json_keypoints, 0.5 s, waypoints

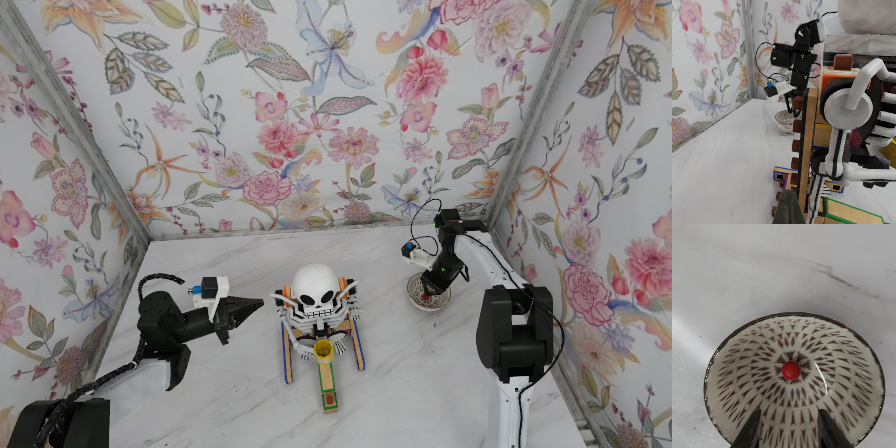R 448 -293 78, 11 12 -99, 71 -71 0, 34. L 343 127 224, 30 -95 -1, -95 -30 2, 0. Camera -60 -28 866, 70 -3 -72, -6 -100 -2
{"right": {"points": [434.5, -307.7, 196.1, 429.1, -274.2, 77.9, 467.3, -312.5, 77.6]}, "left": {"points": [306.9, 241.6, 224.9, 333.5, 124.1, 224.5, 352.6, 130.2, 224.0]}}

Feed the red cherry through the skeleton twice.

{"right": {"points": [435.9, -306.7, 163.0, 430.8, -272.9, 44.8, 469.0, -311.7, 44.6]}, "left": {"points": [306.9, 241.3, 225.0, 333.3, 123.8, 224.6, 352.4, 129.8, 224.2]}}
